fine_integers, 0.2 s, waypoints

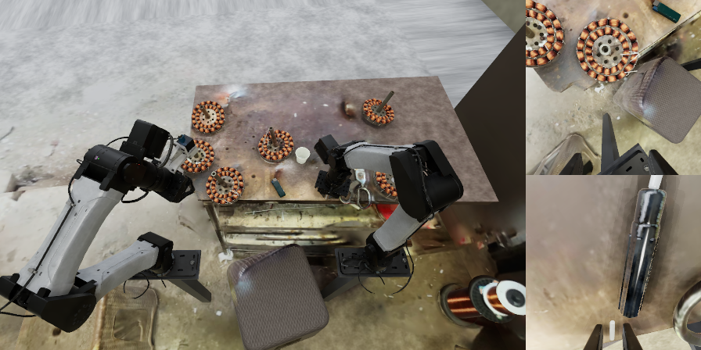R 226 -205 10, 0 1 -100, -36 -93 -2, 17. L 148 221 228, 31 -28 -91, -56 -82 6, 50. Camera -198 22 862, 51 -1 -86, -1 -100 0
22568,-20520,1010,-30733,5744,-23,1708,14785,22057,22808,27782,-8403,5746,4964

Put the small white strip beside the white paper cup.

22388,-20554,597,-30918,5524,167,0,14744,22070,22850,27760,-8514,5563,4986
